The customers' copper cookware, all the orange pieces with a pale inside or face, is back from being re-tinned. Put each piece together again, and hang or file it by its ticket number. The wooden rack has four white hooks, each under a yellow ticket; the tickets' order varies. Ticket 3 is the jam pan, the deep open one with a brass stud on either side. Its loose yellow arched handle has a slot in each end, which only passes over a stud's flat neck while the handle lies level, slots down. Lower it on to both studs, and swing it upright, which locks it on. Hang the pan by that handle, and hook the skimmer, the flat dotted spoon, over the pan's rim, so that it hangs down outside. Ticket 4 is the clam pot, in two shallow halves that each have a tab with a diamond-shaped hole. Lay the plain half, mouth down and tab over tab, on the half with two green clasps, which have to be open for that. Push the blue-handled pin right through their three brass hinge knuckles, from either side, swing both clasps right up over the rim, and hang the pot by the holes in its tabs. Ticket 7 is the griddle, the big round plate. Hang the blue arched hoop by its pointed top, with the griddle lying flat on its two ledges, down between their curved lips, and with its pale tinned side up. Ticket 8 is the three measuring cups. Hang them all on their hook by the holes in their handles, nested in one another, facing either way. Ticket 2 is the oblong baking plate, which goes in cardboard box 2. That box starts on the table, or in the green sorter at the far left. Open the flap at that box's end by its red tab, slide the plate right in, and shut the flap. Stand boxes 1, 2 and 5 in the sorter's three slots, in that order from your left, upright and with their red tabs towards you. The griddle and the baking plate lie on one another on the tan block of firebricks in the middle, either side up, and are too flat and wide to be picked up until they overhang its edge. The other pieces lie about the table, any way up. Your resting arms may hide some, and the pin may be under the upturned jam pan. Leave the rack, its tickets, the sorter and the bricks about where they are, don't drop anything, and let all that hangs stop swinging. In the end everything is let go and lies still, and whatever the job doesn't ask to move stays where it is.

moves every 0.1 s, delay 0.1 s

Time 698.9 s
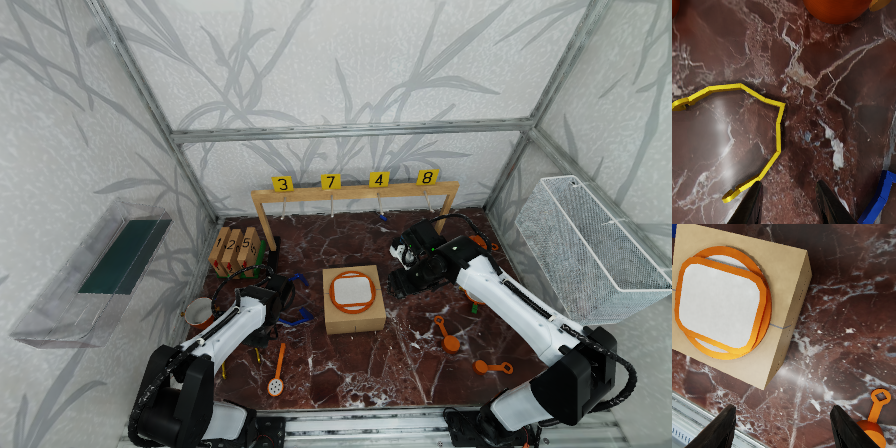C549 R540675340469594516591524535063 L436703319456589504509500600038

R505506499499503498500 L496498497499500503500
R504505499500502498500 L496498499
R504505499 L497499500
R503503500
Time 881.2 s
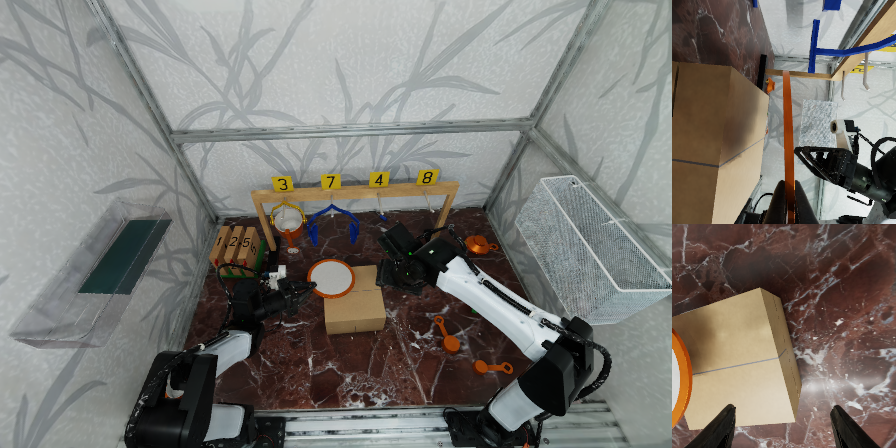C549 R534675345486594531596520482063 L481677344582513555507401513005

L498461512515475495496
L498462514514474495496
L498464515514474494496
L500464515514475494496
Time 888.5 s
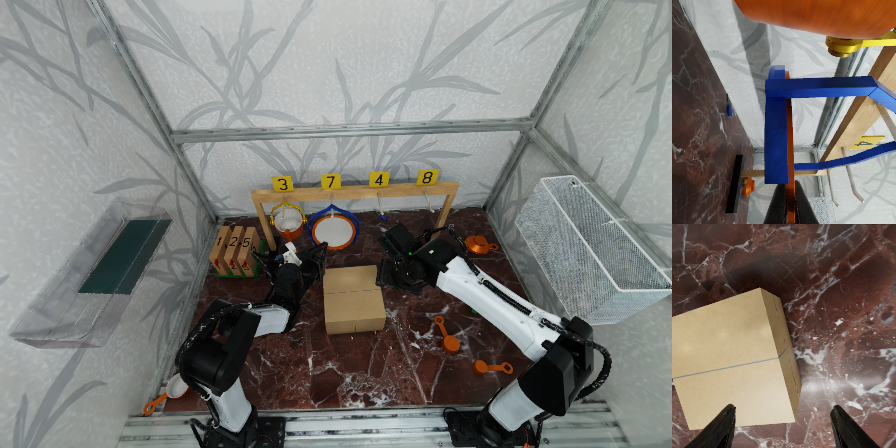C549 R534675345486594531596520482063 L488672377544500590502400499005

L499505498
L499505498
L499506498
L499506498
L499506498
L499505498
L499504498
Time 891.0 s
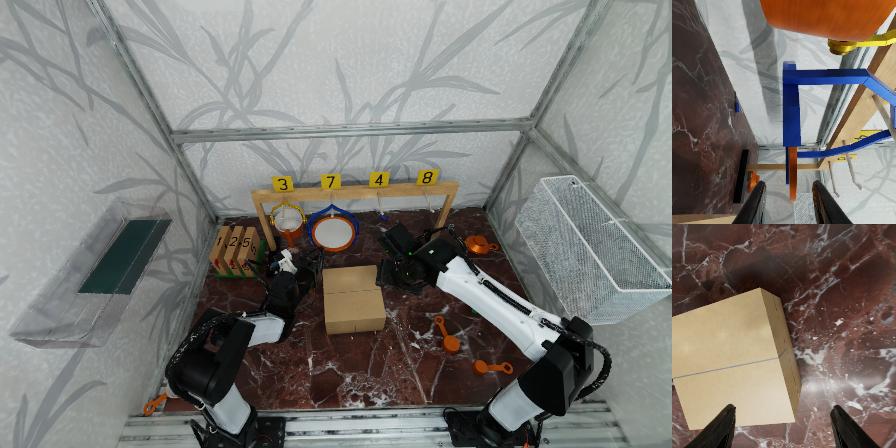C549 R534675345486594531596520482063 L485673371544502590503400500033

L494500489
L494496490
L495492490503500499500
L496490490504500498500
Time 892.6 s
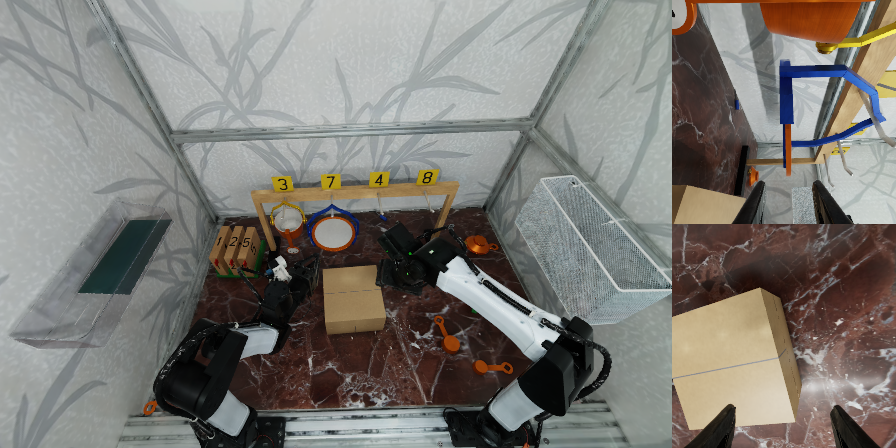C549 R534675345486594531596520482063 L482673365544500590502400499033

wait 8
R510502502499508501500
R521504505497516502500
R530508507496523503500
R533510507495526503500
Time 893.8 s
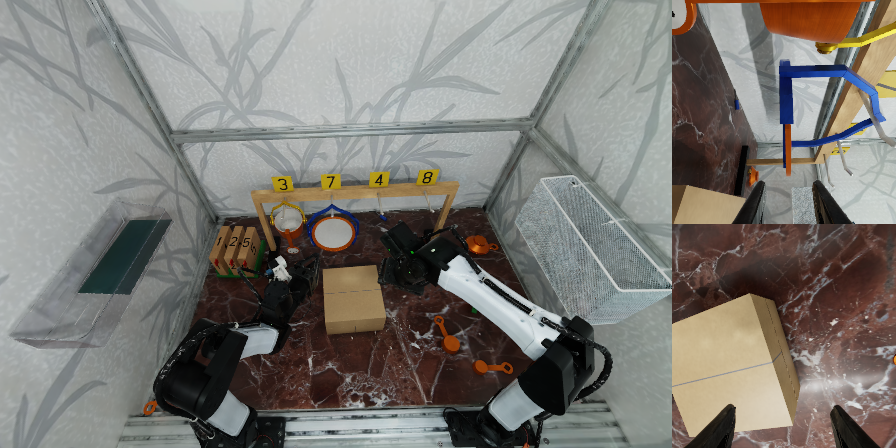C549 R539676347489595530593521471063 L482673365544500590502400499033

R533511505495526503500
R531509504496527504500
R532510504495527504500
R531509504496527504500
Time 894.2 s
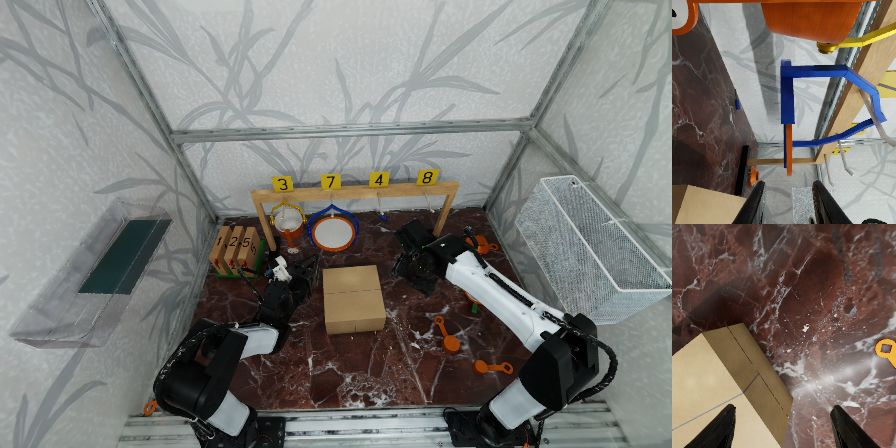C549 R549681349494596526582520446063 L482673365544501590503400500033

R531508505496527504500
R530510504495527504500
R530512504495528504500
R530515504494528504500
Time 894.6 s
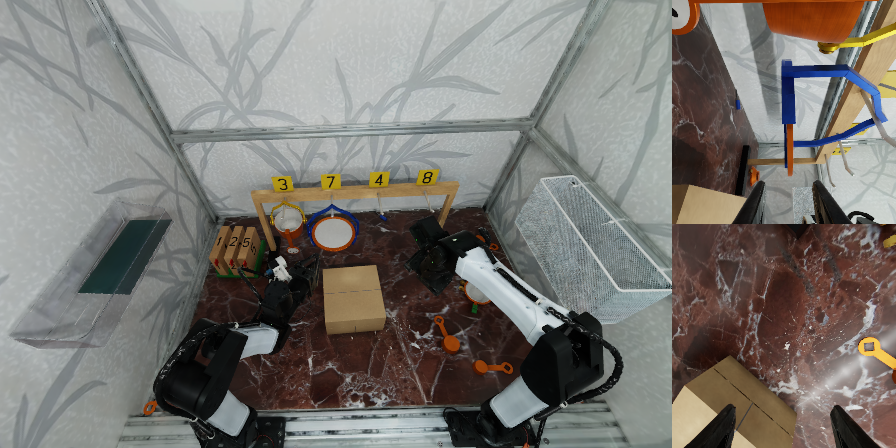C549 R560682353498597525562521425063 L482674365544501590503400500033

R530518503493527503500
R529519503492527504500
R529519502492527504500
R529519502492527504500
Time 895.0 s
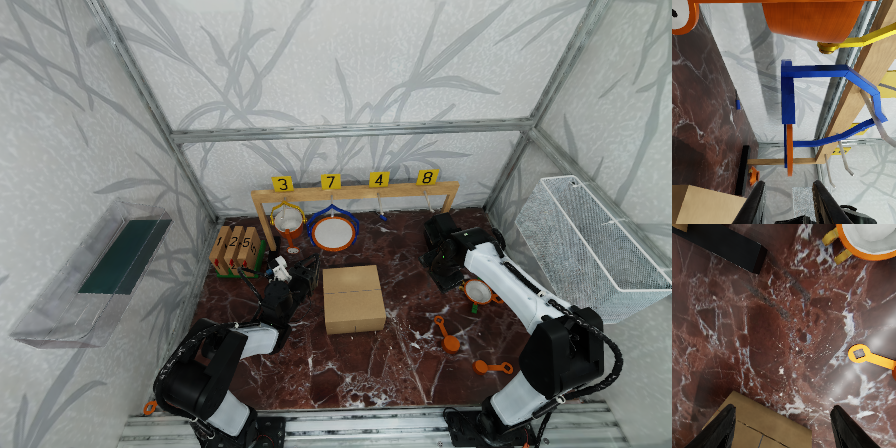C549 R570686356501598521538519409063 L482673365544501590503400500033

R528518502492527504500
R528517503492527504500
R528515504492527504500
R528513505493527504500
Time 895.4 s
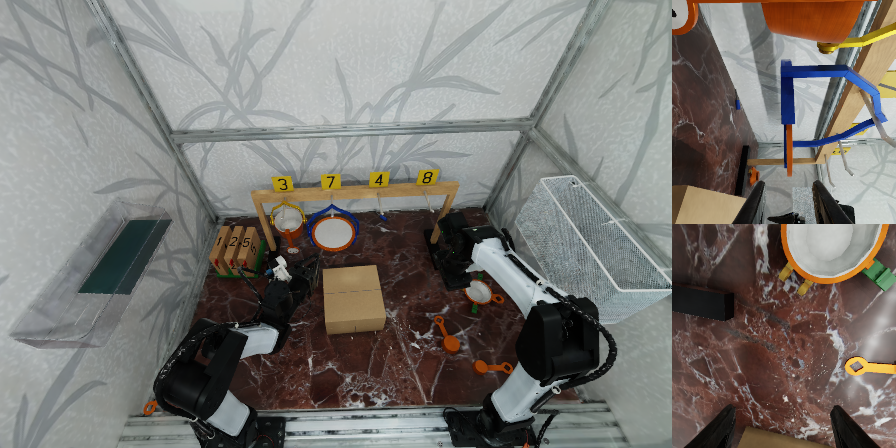C549 R580692358503599514511513401063 L482673365544501590503400500033

R526511504494526504500
R525511502493525504500
R522510502493523503500
R519510502494520503500
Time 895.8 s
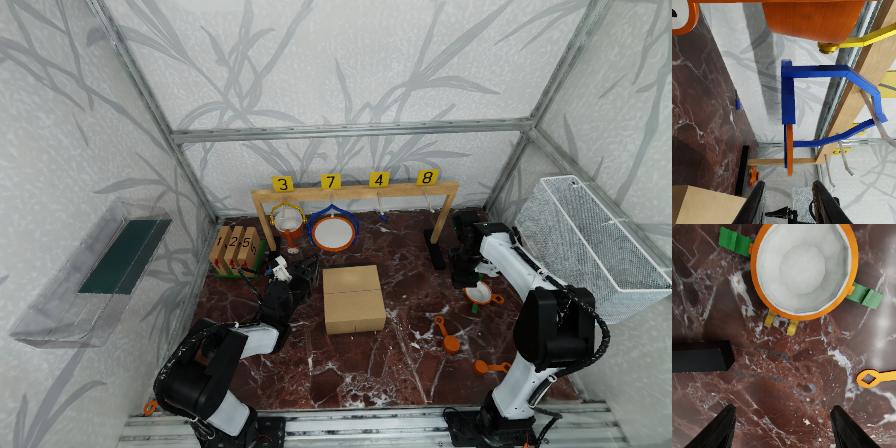C549 R589695361503600509485509402063 L482673365544501590503400500033

R510508499495514502500
R508507497495512503500
R508505498495511503500
R510505498495511502500
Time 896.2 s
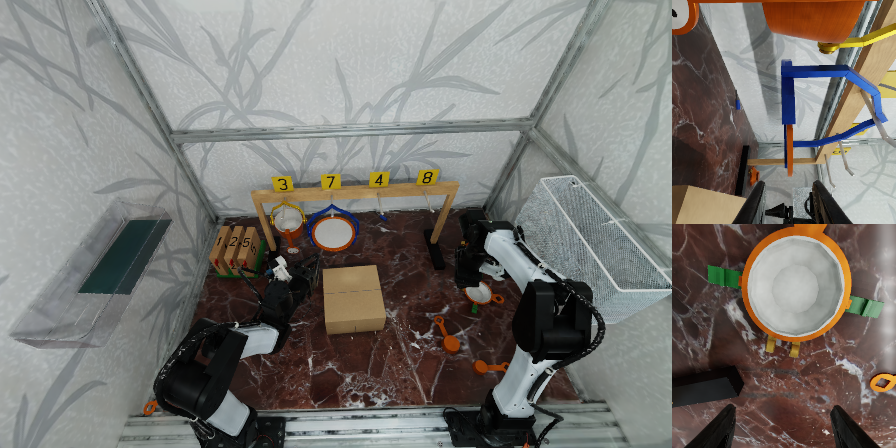C549 R593697363502600507472507404063 L482674365544501590503400500033

R510506498495510502500
R507506496495509502500
R506506497495508502500
R506506497495508502500
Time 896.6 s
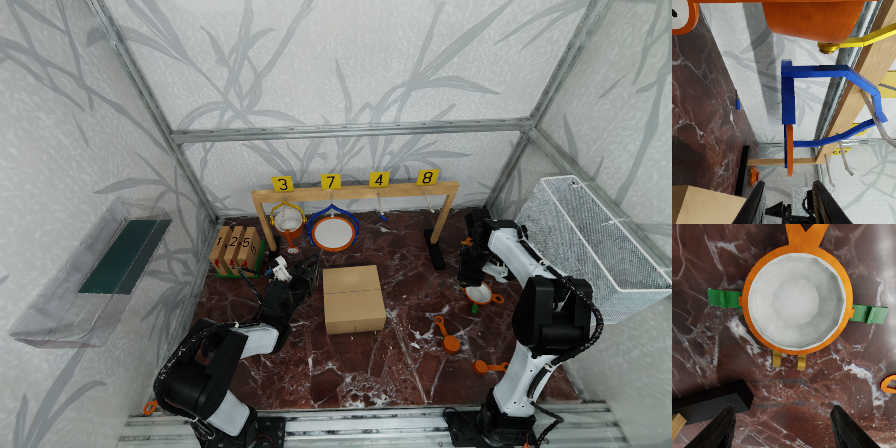C549 R596699363502600505463505407063 L482674365544501590503400500033

R506505497495507502500
R504504496495505502500
R501503495495503501500
R499502494495502501500
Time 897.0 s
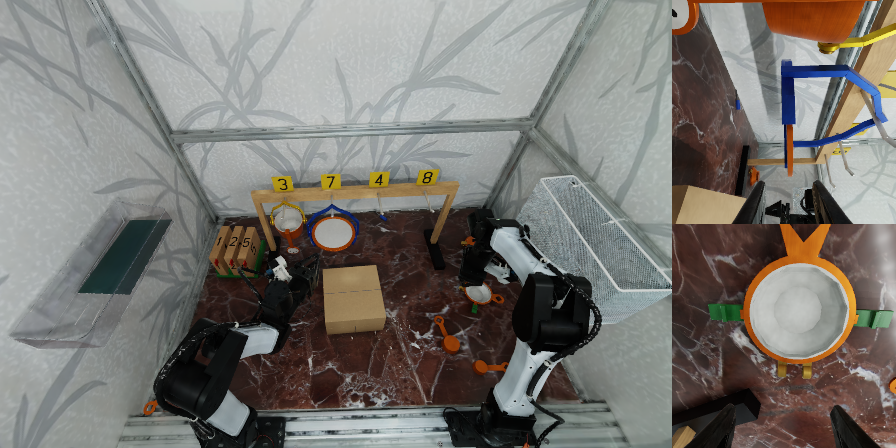C549 R598700364501600504458504409063 L482674365544501590503400500033

R498502494496502501500
R498502494496501501500
R498502494496501501500
R498502495496500501500
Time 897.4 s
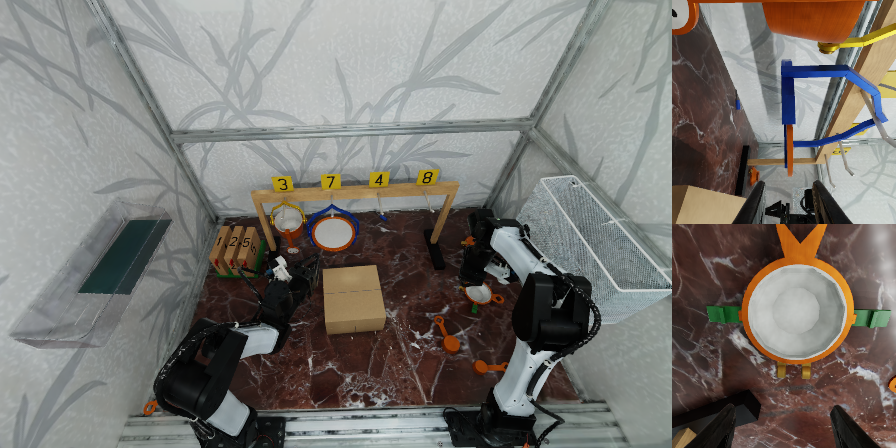C549 R598700364501600503457503410063 L482674365544501590503400500033

R499502496
R499501498
hold
hold
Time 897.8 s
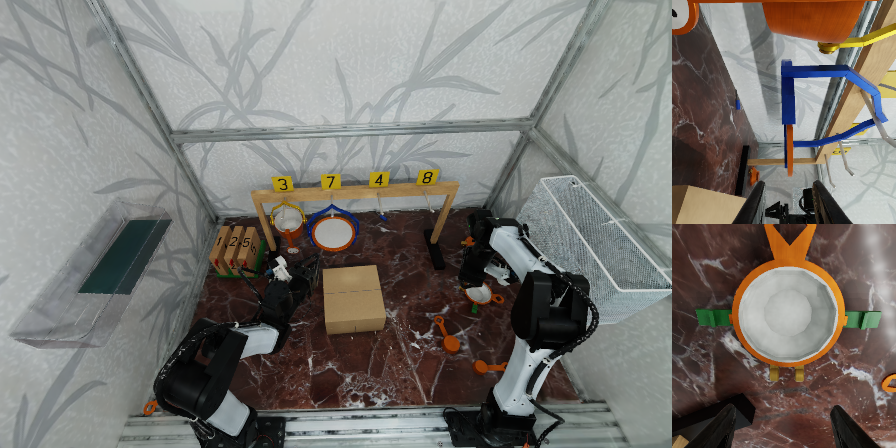C549 R598700363500600500457500410063 L482674365544501590503400500033

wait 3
R500511502
R501519503
R501524504
R501526501
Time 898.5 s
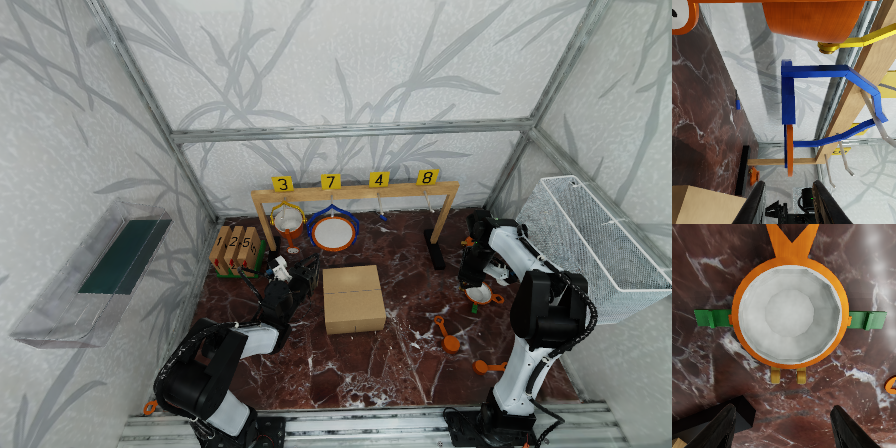C549 R598703363500600499457500410063 L482674365544501590503400500033

R500523499
R500518499
R500515500
R500513500502501500500
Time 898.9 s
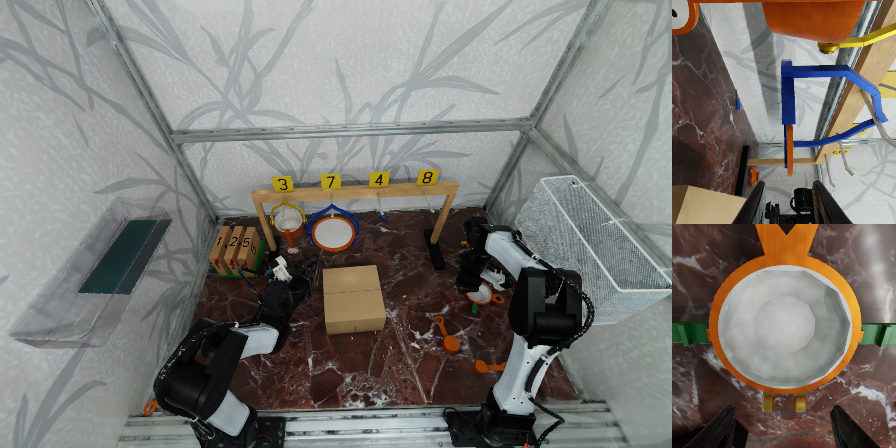C549 R598709362500600499457499410063 L482674365544501590503400500033

R500511500
R500512499
R501512500
R501512499
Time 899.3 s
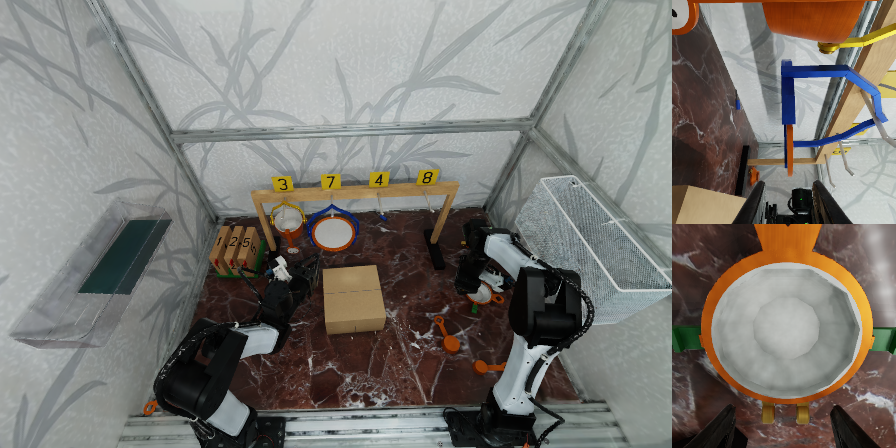C549 R598711363500600500457500410063 L482674365544501590503400500033

R500510499
R500508499
R501506499
R501506498
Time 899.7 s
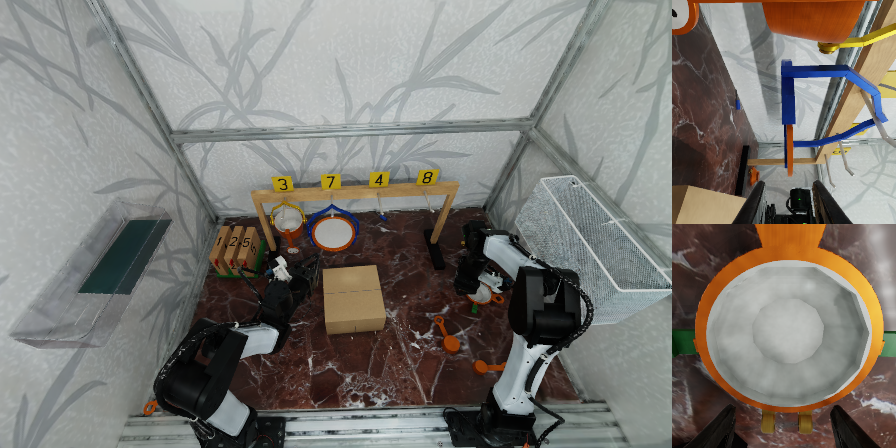C549 R598712363500600500457500410063 L482674365544501590503400500033

R500506498
R500506498
R501505498
R501503499
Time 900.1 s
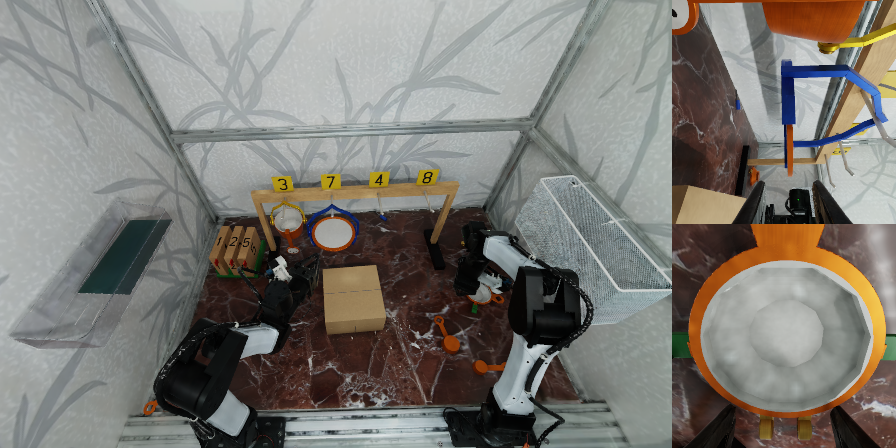C549 R598713362500600500457500410063 L482674365544501590503400500033

hold
hold
hold
hold
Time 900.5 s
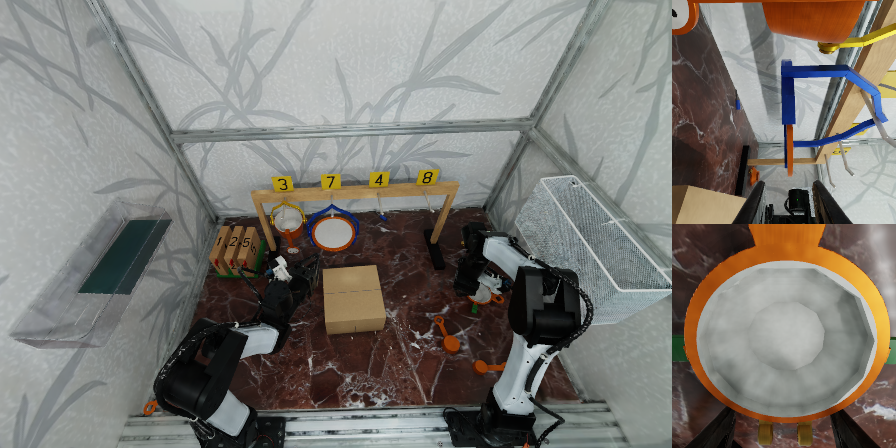C549 R598714362500600500456500410063 L482674365544501590503400500033

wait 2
R499500499500499500460
R500500499500499500460
R500499500500499500460
R500499500500500500470
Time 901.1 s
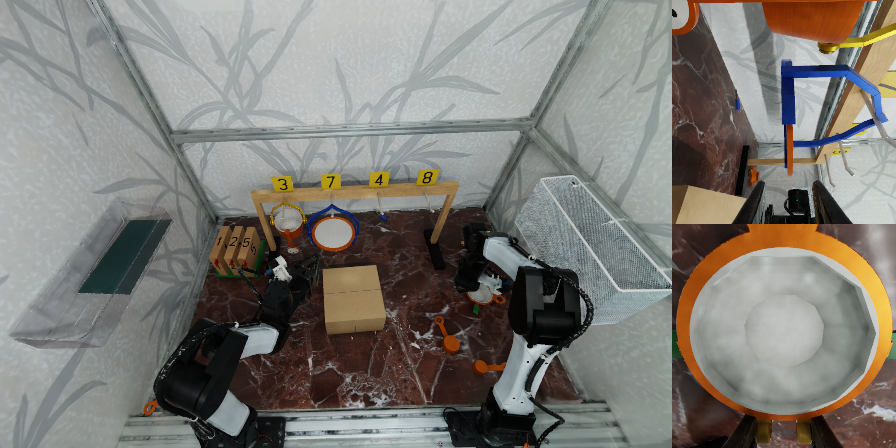C549 R598714362500600500456500410030 L482674365544501590503400500033

R500499500500500500470
R500499500500500500470
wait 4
R500483496
R500467492
R495458493500494500490
R491449498502489500490
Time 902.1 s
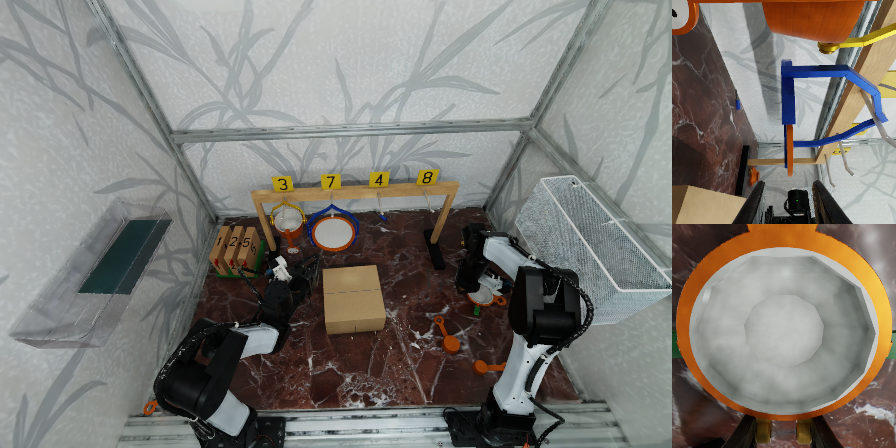C549 R598712360499600496457496410031 L482674365544501590503400500033

R486453500504483500490
R481462496503479500490
R475471489502475500490
R473474488502472500490
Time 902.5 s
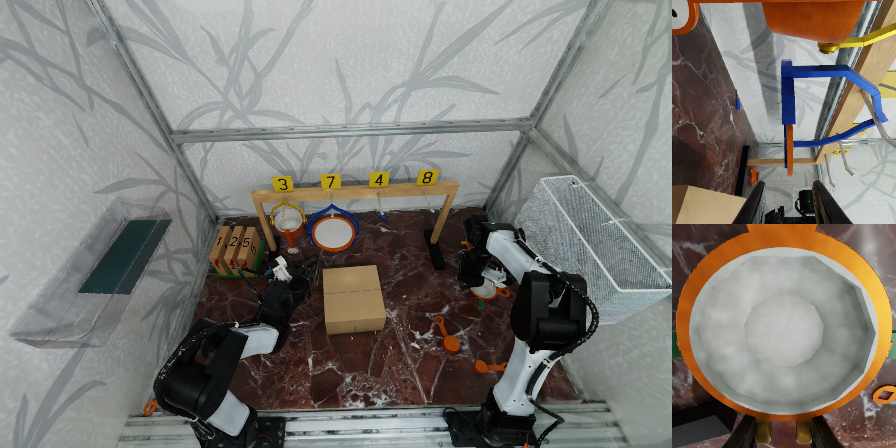C549 R594703359499600497471497404031 L482674365544501590503400500033

R473474487503470500490
R474475485503469500490
R474477483502469500490
R474478484502469500490
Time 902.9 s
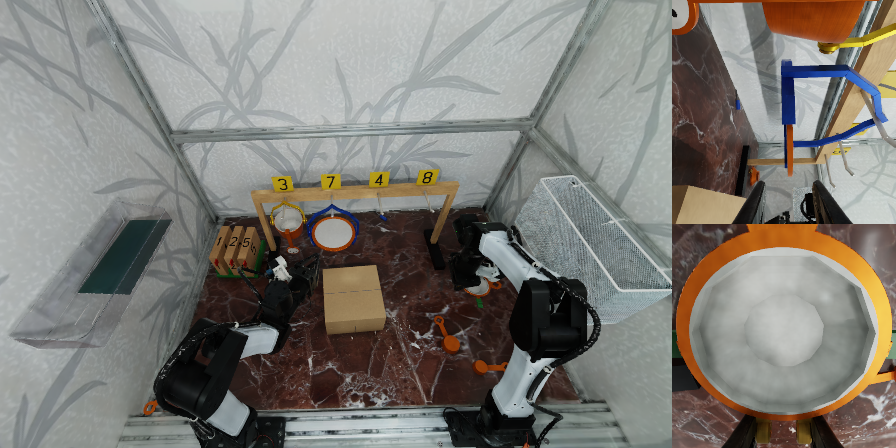C549 R586699356499600498499498400031 L482674365544501590503400500033

R474478484502469500490
R474478484502469500490
R474478484502469500490
R474478483503469500490
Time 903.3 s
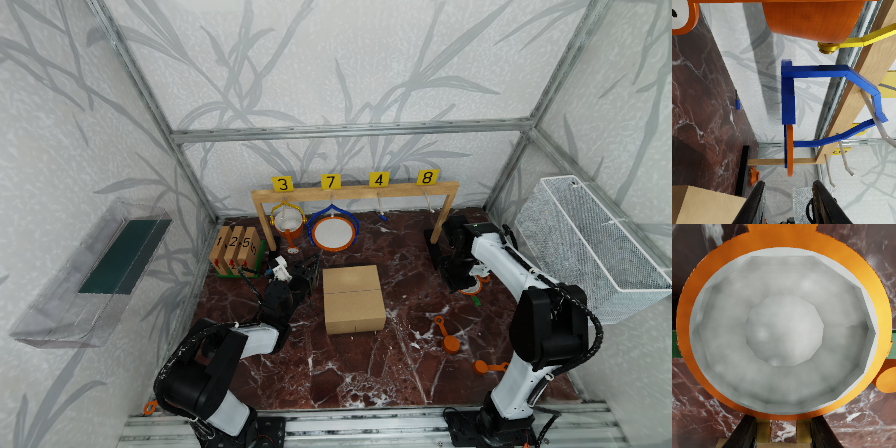C549 R578695351499600497527498404031 L482674365544501590503400500033

R475478483503469500490
R475478483503469500490
R476478484503469500490
R476479484503469500490
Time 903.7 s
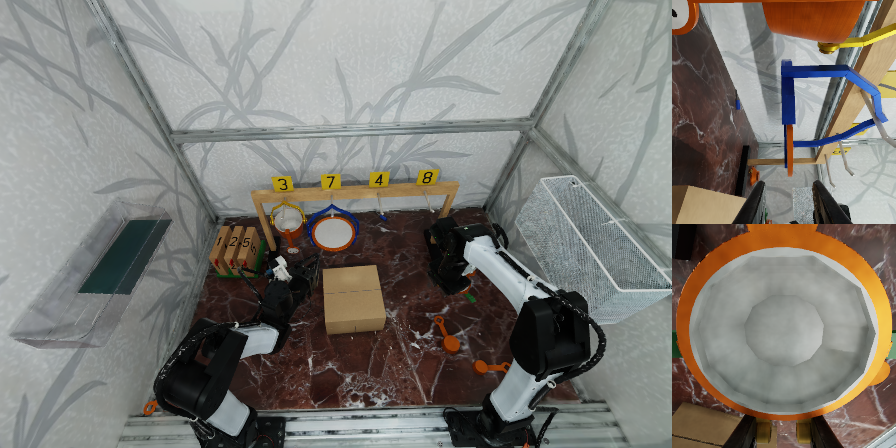C549 R571692346500600497554498416031 L482674365544501590503400500033

R476479484503469501490
R476478485503470501490
R475477486503470501490
R474476487504469501490
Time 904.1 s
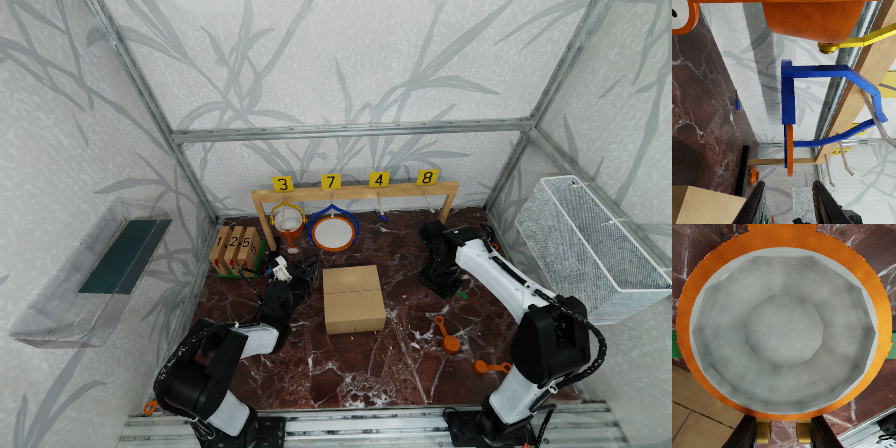C549 R564689341501600495576496435031 L482674365544501590503400500033

R474475489505469502490
R475474490505469503490
R476474491505470503490
R476475492505470503490
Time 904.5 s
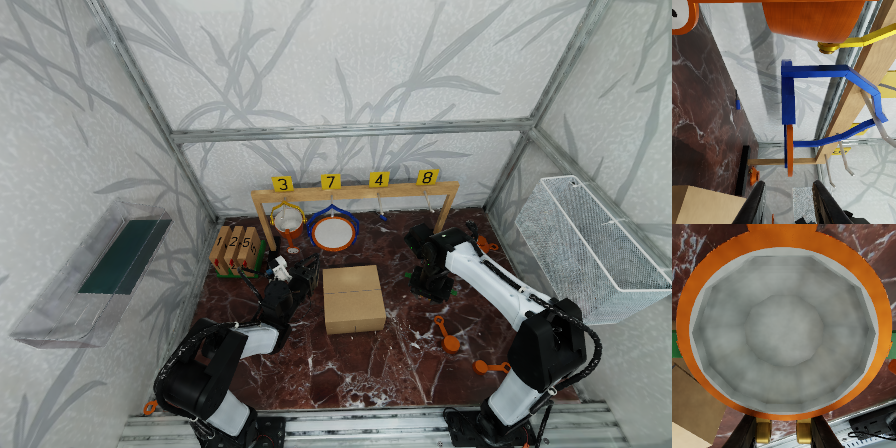C549 R557687337502600494591496459031 L482674365544501590503400500033

R476477492505469503490
R477479492505469503490
R478481492505470503490
R479482493505470503490
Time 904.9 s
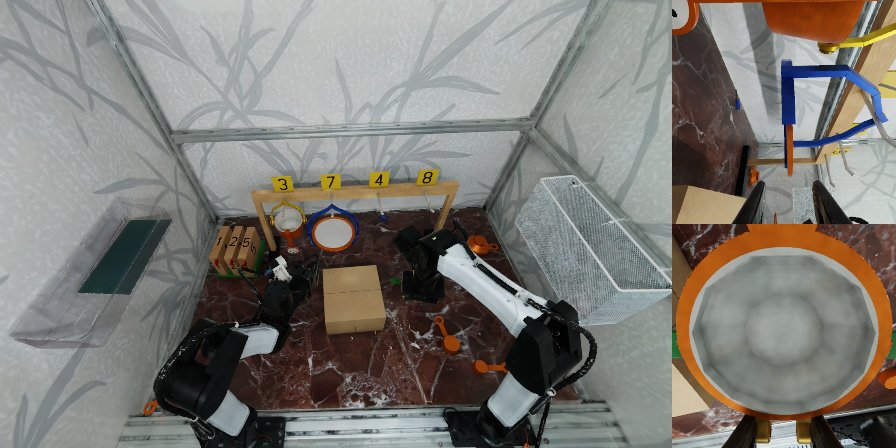C549 R551684333502600495599497487031 L482674365544501590503400500033

R480483494505471503490
R480484496505471504490
R481485496504471504490
R481486496504471503490
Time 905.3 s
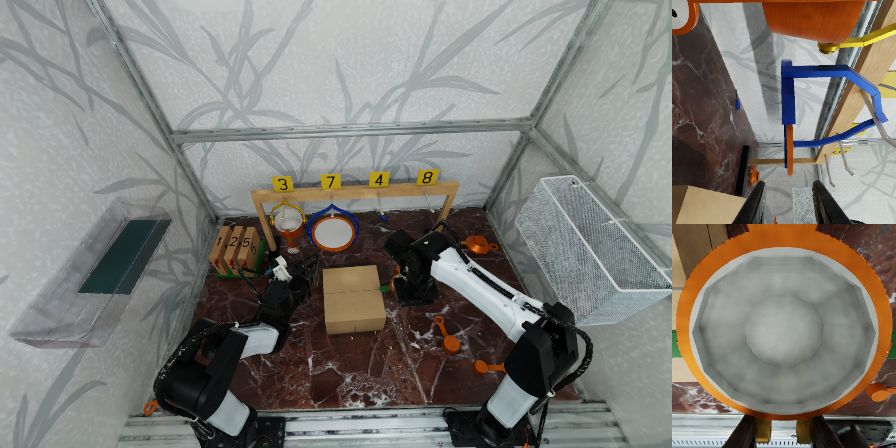C549 R546683331503600496599498513031 L482674365544501590503400500033

R480487496504471503490
R479488496504471503490
R480490496503471503490
R480491496503471503490
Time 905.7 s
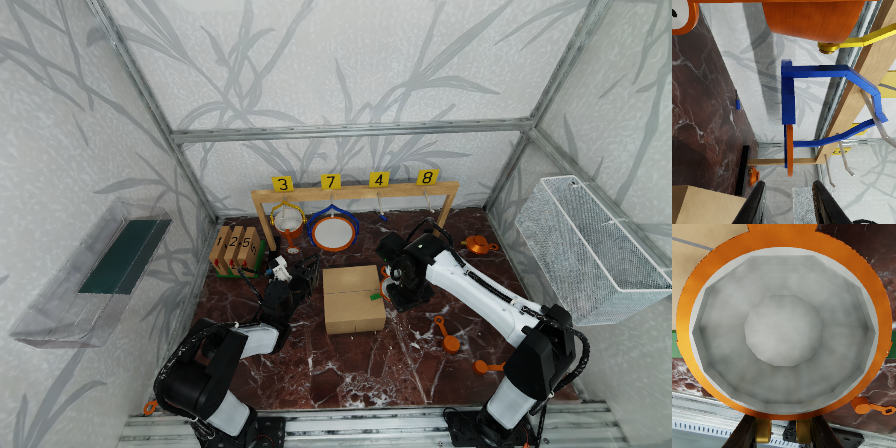C549 R542681329502600497592499538031 L482674365544501590503400500033

R484492498502479502490
R484493498502480502490
R485492499502481503490
R484492499503481503490
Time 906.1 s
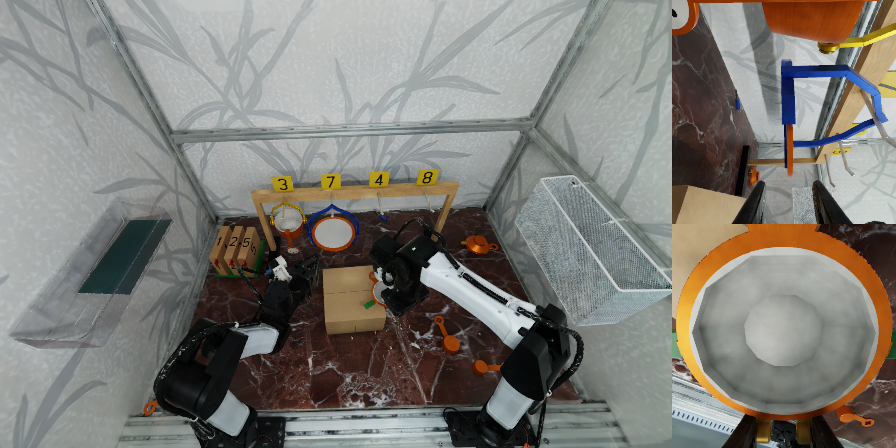C549 R539681327503600497583500555031 L482674365544501590503400500033

R487492499503485503490
R486494500503486503490
R486495500502485503490
R484496501502483503490
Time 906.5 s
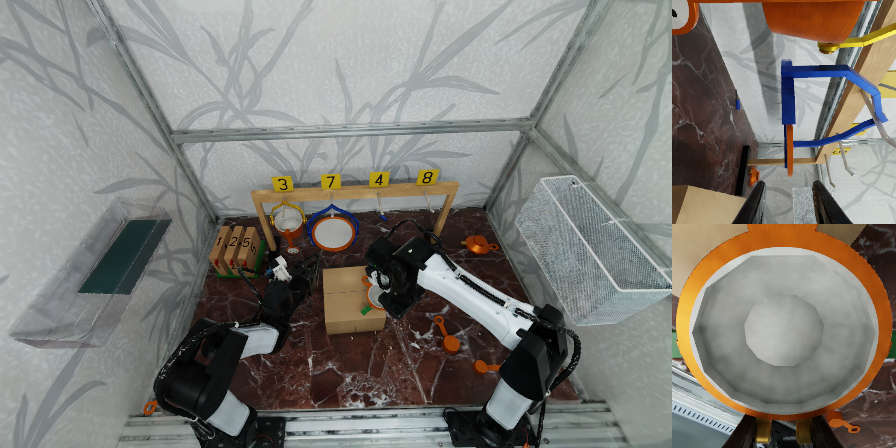C549 R538681326503600497576500566031 L482674365544501590503400500033

R484495501503484503490
R487494501503488503490
R489493502503492503490
R491493503503495503490
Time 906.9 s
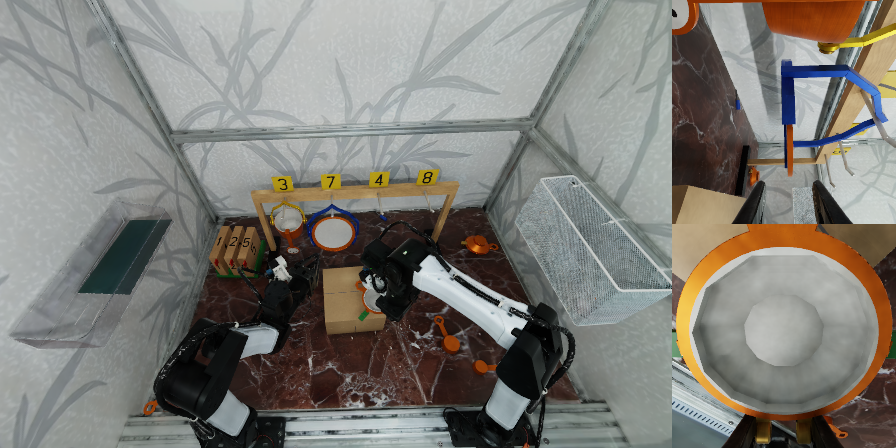C549 R536682326503600496568500573031 L482674365544501590503400500033

R491493504503496503490
R492493503503497503490
R493494503503498503490
R495497502502499502490
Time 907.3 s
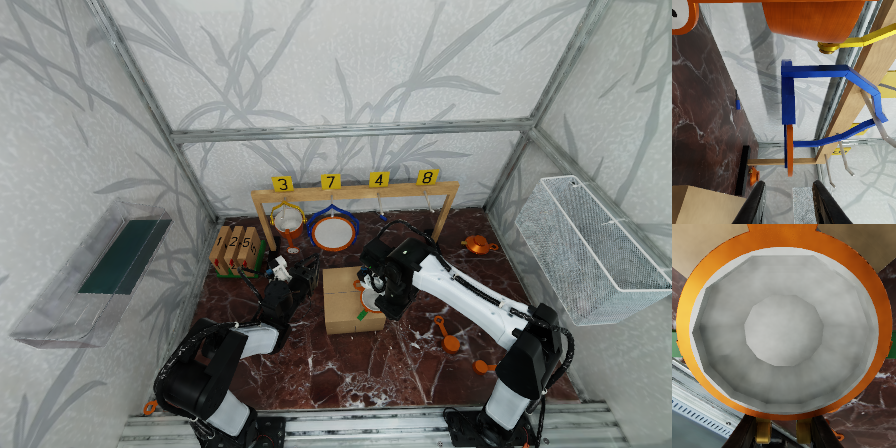C549 R535681326502600498566500575031 L482674365544501590503400500033

R497498502
R497498502
R498498501
R499498501
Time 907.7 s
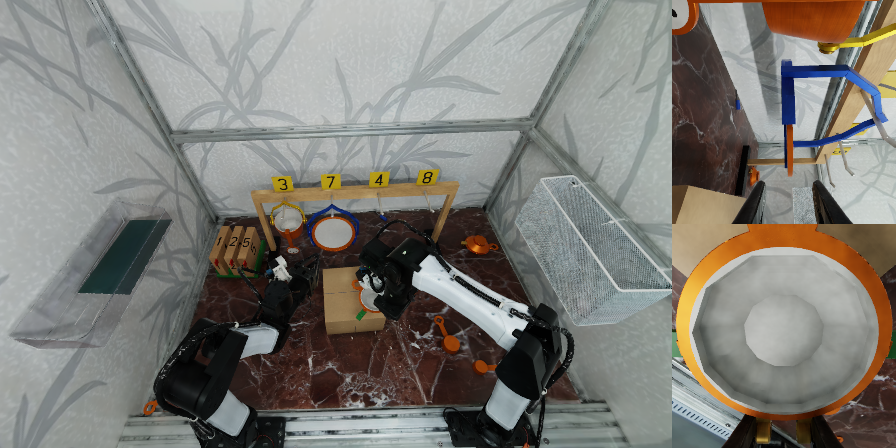C549 R534681326501600499566500575031 L482674365544501590503400500033

hold
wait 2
R500506500
R500511499
R501515499
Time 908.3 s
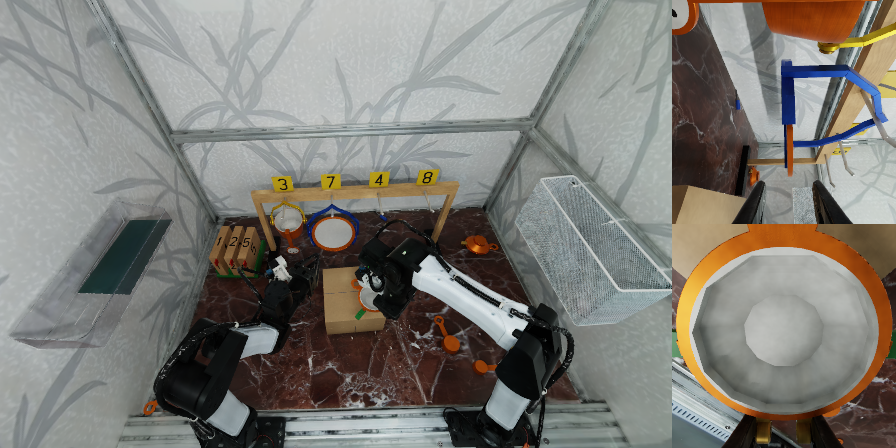C549 R533681327500600500566500575031 L482674365544501590503400500033

R503517497
R503514497
R502511498
R502510498
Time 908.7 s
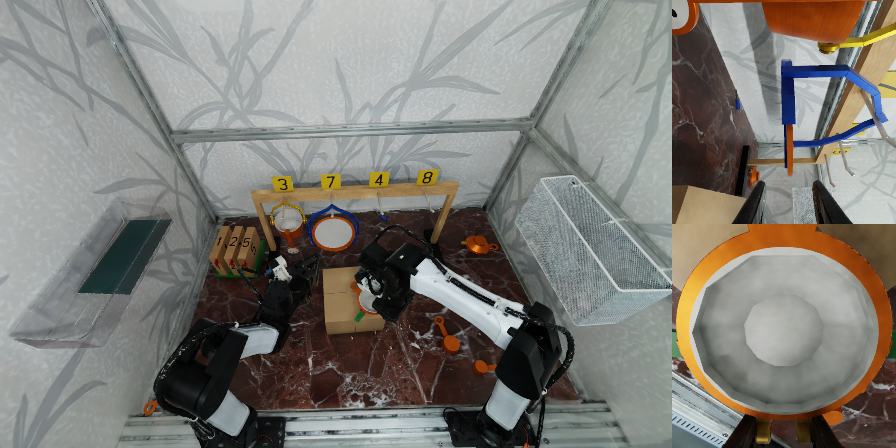C549 R533686327501600499566500575031 L482674365544501590503400500033

R502510497
R503511497
R503508497
R503504497
